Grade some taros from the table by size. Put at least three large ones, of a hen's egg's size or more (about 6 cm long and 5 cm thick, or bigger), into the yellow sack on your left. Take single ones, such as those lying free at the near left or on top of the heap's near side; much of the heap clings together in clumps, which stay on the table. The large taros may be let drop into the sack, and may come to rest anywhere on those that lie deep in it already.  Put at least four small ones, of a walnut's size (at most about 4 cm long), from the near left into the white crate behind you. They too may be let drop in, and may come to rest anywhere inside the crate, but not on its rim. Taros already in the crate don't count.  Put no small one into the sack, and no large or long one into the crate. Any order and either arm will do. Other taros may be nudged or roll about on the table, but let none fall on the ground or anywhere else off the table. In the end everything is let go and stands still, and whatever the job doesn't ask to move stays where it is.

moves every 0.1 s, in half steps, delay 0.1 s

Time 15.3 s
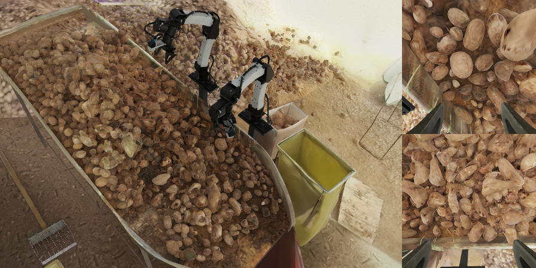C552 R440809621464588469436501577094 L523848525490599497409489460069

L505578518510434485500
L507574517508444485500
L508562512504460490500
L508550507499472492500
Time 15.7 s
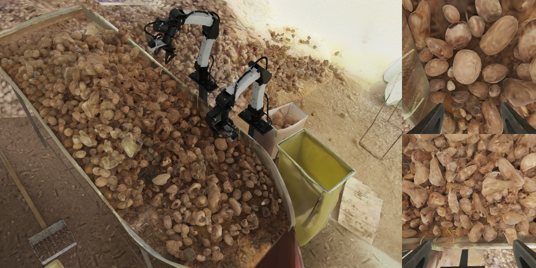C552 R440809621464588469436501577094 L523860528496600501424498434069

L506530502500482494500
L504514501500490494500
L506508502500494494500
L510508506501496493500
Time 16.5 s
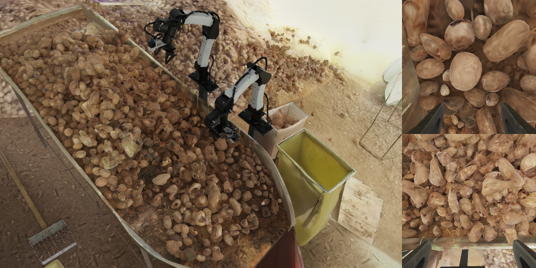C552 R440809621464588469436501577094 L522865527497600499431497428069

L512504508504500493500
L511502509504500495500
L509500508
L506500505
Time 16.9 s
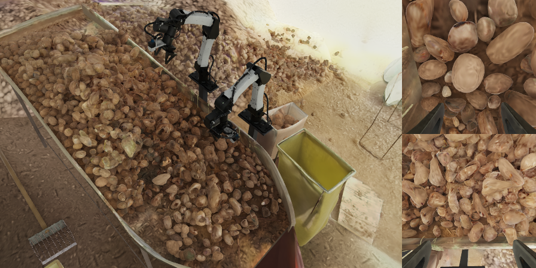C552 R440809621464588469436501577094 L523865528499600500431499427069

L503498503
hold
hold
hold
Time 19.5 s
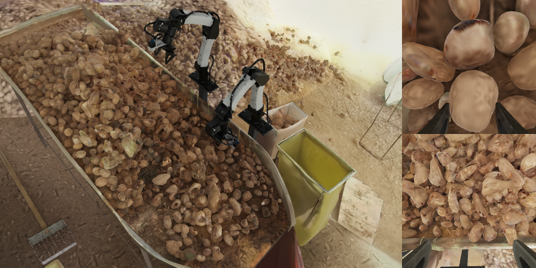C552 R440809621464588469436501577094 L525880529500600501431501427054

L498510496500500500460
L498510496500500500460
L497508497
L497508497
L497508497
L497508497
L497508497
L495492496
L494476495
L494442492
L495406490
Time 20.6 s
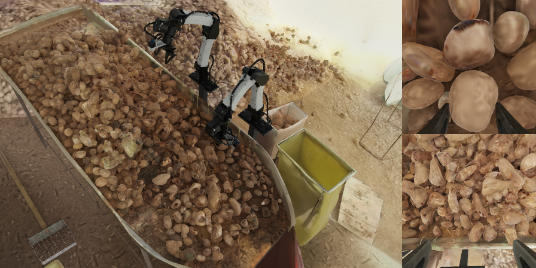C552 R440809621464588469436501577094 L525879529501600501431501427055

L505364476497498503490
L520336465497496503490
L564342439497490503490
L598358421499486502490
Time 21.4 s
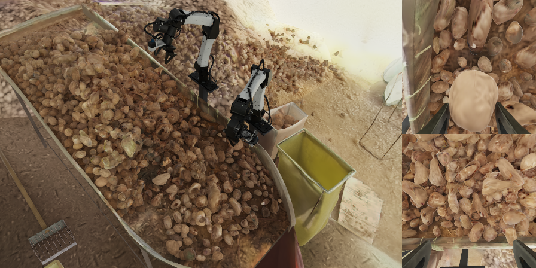C552 R440809621464588469436501577094 L544850506499600500446499416055

L647474432503494500490
L647478438499494502490
L652482447496494502490
L657484454496494502490
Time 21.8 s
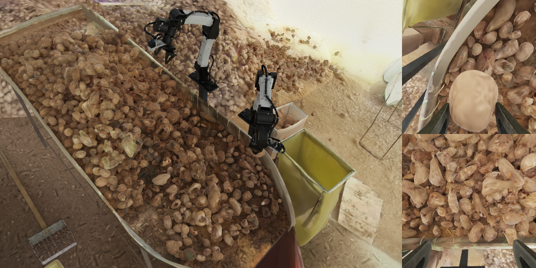C552 R440809621464588469436501577094 L570849494499600503457502410055

L659492467494496500490
L661498474494496500490
L661506486493496499490
L662510488490496499490
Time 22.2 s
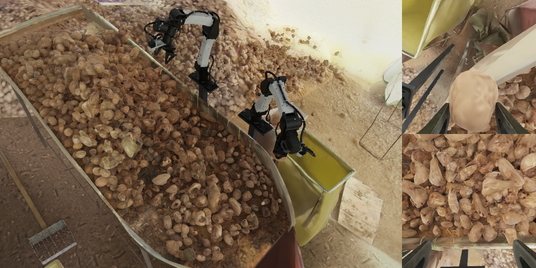C552 R440809621464588469436501577094 L597853491498600505466504406054

L663518496489496498490
L663524499486496495490
L661536508485496492490
L660542512485496492490
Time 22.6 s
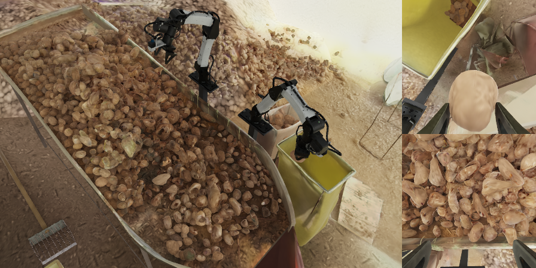C552 R440809621464588469436501577094 L623860495495600507475505403054

L656554519487498491490
L653560525485498490490
L637562529486498488490
L624562531486500488490
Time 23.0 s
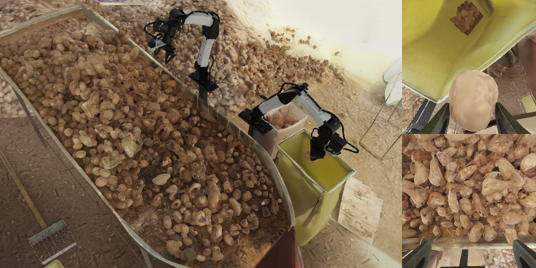C552 R440809621464588469436501577094 L645873503492600506482505402054

L600558526486500488490
L582556524489502488490
L559542514491502489490
L547528504492504491490
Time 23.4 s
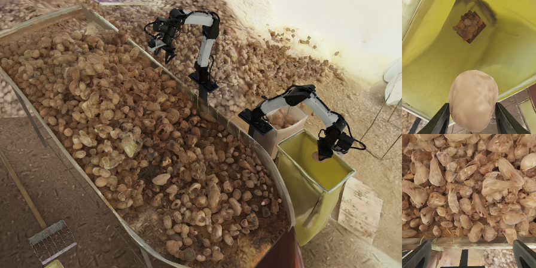C552 R440809621464588469436501577094 L659884511494600503486502401054

L535512496492504491524
L526502491494504492524
L521496492494502492521
L519496493495502493500
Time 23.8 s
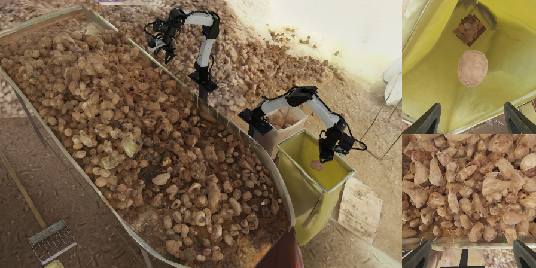C552 R440809621464588469436501577094 L661888512495600502485501401077

L518496495495502493500
L515496495495500496500
L514496496
L511496496
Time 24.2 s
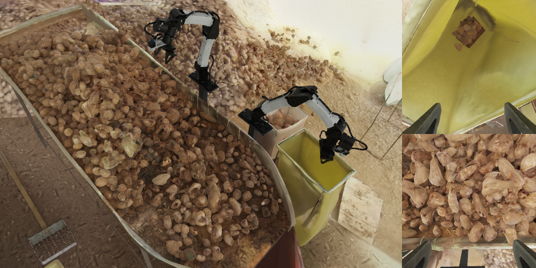C552 R440809621464588469436501577094 L662888511496600501484501401077

L510496495
L505496494
L505496494
L505496494
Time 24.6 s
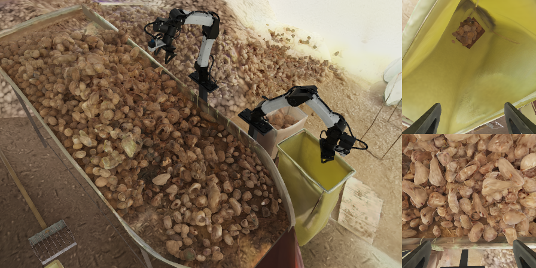C552 R440809621464588469436501577094 L663888512497600501484500401077

L505496494
L501498496
hold
hold
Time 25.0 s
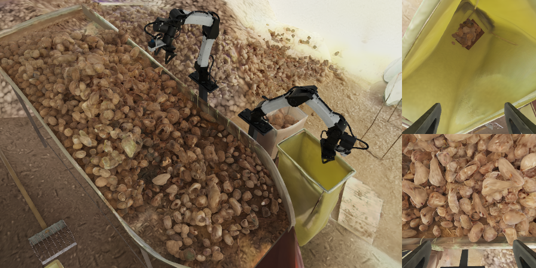C552 R440809621464588469436501577094 L664887511498600500484500401077

hold
L491488492500504500500
L483476483500508500500
L465454467500514500500
L447432454500520500500
L415406436498530499500
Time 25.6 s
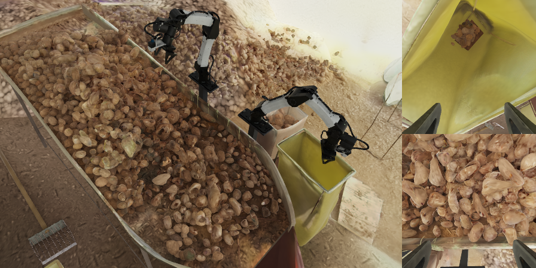C552 R440809621464588469436501577094 L663886509498600500482500402077

L395382429498536496500
L375362428495542493500
L368356430491544492500
L356368440491546492500
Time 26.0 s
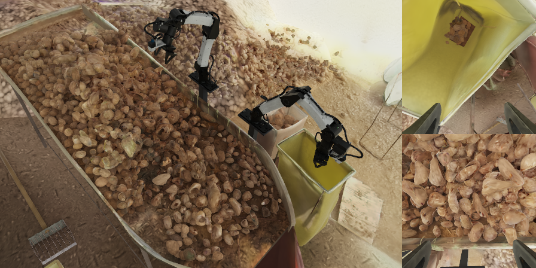C552 R440809621464588469436501577094 L648874495499600499463499407077

L349382451491546495500
L340396461491548495512
L336404469490550494512
L331414480487552494506
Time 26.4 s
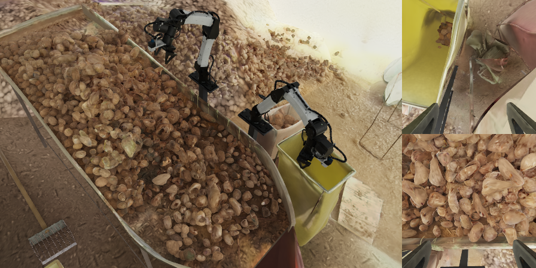C552 R440809621464588469436501577094 L625859483502600493440496420085

L328426490487552497500
L326440505487554497500
L326448510486554498500
L326456520483556498500
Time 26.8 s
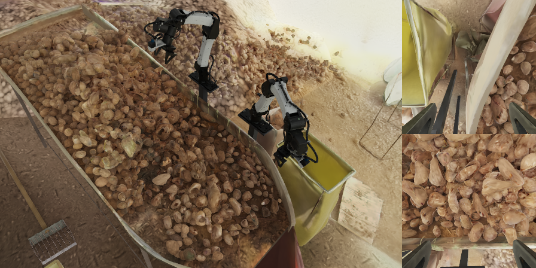C552 R440809621464588469436501577094 L597850478502599486419493442088

L327458522479556500500
L331464530475558502500
L329468531470558503500
L331474541469558508500
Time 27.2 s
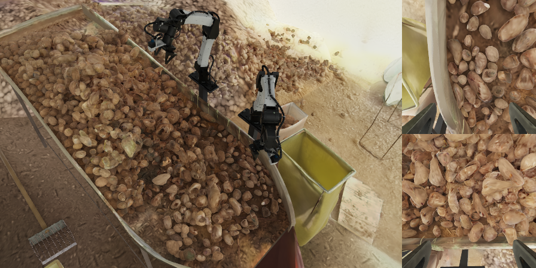C552 R440809621464588469436501577094 L569846482497598480404491472088

L333476545470558511500
L338482555468558515500
L340486562467558516500
L354492567470556519500
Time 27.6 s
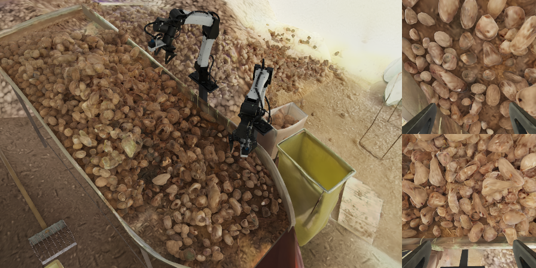C552 R440809621464588469436501577094 L542847491487596474401488505088

L367492564472552520500
L390494553473542522500
L407498546476536521500
L431498530479524518500
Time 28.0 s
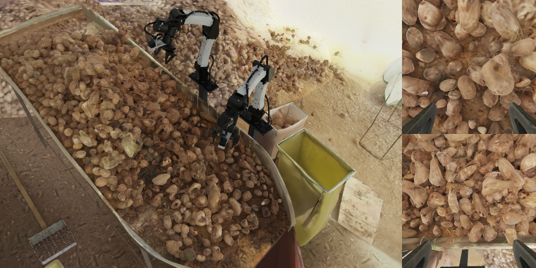C552 R440809621464588469436501577094 L522850502474593472407484533088

L449496516483516517500
L466486505484510515500
L479480500485506514500
L486478501489504512500
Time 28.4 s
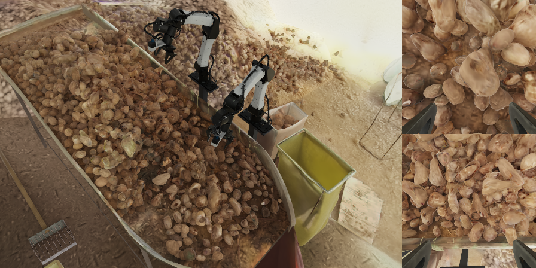C552 R440809621464588469436501577094 L516853505469591471410483541088

L489478504491504511500
L490480505491504511500
L490480505491504511500
L490480505492504509500
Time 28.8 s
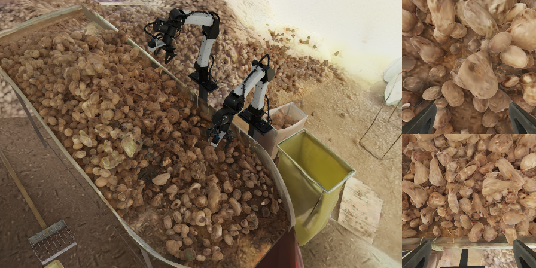C552 R440809621464588469436501577094 L516853505468590470411482541088

L492486503495504506500
L494494500
hold
L500504503
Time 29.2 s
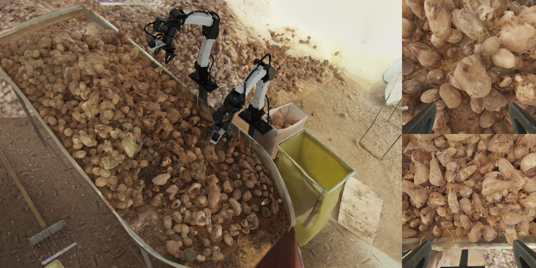C552 R440809621464588469436501577094 L514850505464587467412480543088

L502504501
hold
hold
hold
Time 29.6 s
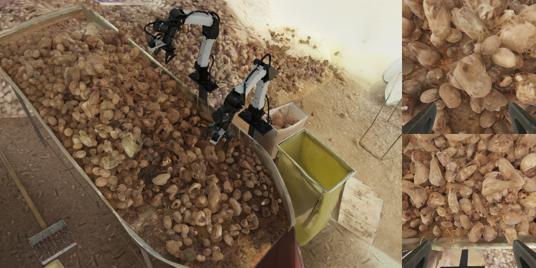C552 R440809621464588469436501577094 L514851505464587468412480544088

L495510496
L488520492
L484530488
L481538486
L481548486
L482550484
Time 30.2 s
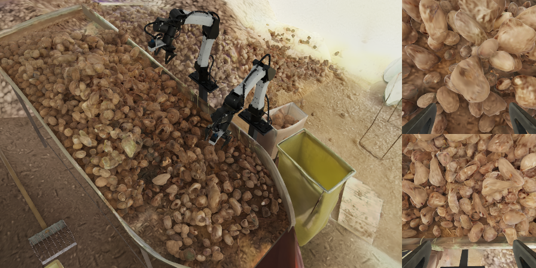C552 R440809621464588469436501577094 L512852504463587467413480545088

L483550483
L483548480
L485546481
L486544483
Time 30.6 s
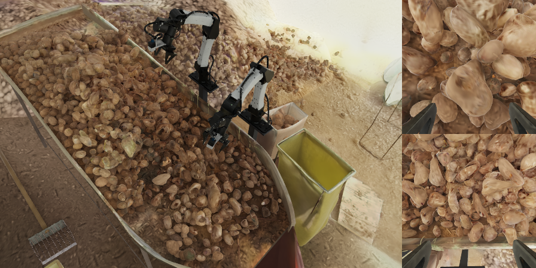C552 R440809621464588469436501577094 L510858503463587467413480545088

L489540485
L489536488
L492534491503496497500
L494532492503496497500
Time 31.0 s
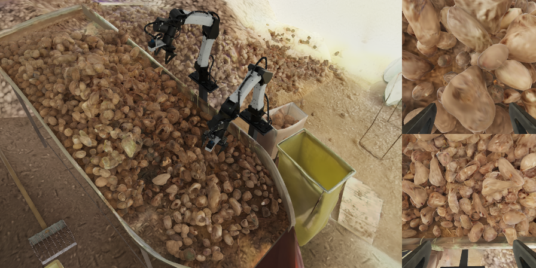C552 R440809621464588469436501577094 L508861501462587467413479545088

L498528493504496495460
L500526494504494495460
L500524494504496495460
L492522501506498500460
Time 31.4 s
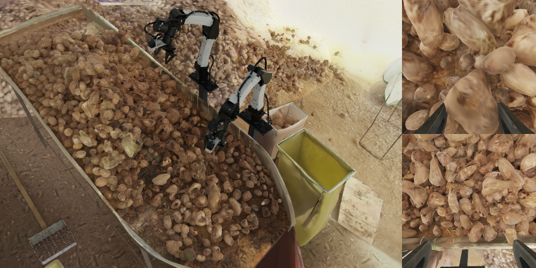C552 R440809621464588469436501577094 L509862500464587465412481544060

L492522501506498500460
L492522501506498500460
L492522501506498500490
L492520501
L492520501
L492520501
L495506503
L499492507
L508462512
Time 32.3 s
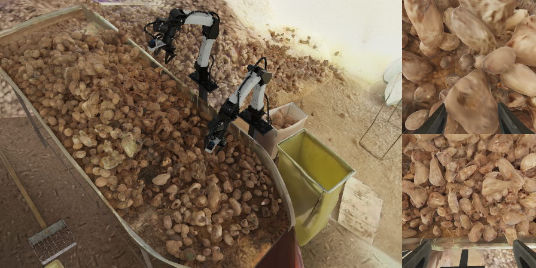C552 R440809621464588469436501577094 L509862500464587465412481544061

L517434520
L550406504507494495490
L581380480505488494490
L618382449504480493490
